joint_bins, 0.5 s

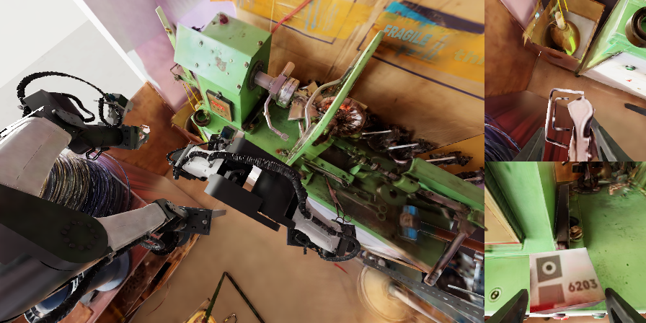R joints 67 137 91 -55 62 106, 289 80 124, 78 -42 -46, -49 -87 -5, 76. L joints 44 80 52 -43 20 45, 252 389 207, 46 -4 -89, -9 -100 0, 50. Camera 57 -2 666, 28 8 -96, 10 -99 -5

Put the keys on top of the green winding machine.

148 114 145 68 115 162 206 128 128 128 128 128 128 117
